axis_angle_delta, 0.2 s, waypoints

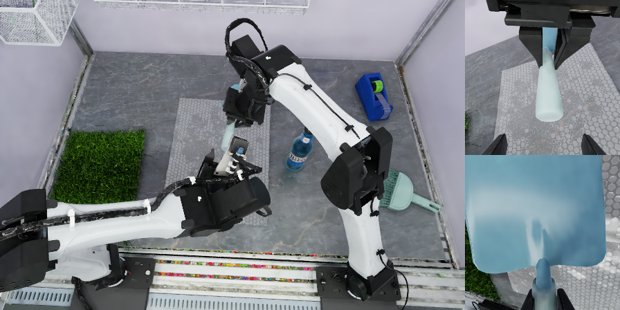R 368 23 156, 3 37 -93, -12 -92 -37, 19. L 255 38 177, 90 2 -43, -13 -94 -31, 60. Camera -32 6 790, 43 2 -90, 5 -100 0

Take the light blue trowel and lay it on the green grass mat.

right position: 0.1 0.0 0.1; rotation: 0.59 -0.81 -0.02 0.5; gripper: 0.0
left position: 0.0 0.0 0.0; rotation: -0.63 0.61 0.48 0.1; gripper: 6.0
